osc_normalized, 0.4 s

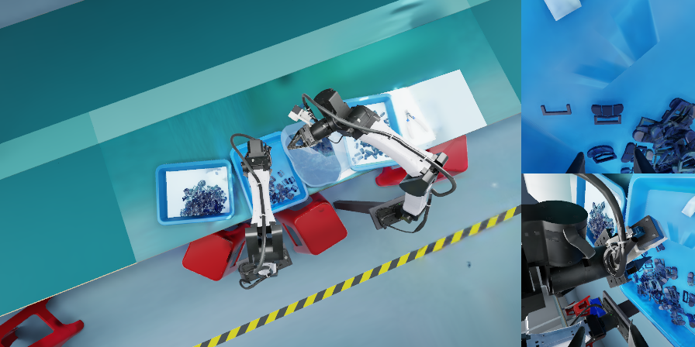R 400 62 230, -7 85 -52, 3 -52 -85, 30. L 366 207 53, -2 1 -100, -67 -74 1, 33. Camera 278 230 971, 10 -4 -99, -36 -93 0

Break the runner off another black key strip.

[-0.003, 0.001, -0.003, 0.000, 0.000, 0.000, 0.35, -0.017, 0.004, -0.064, 0.005, -0.017, 0.040, 0.28]
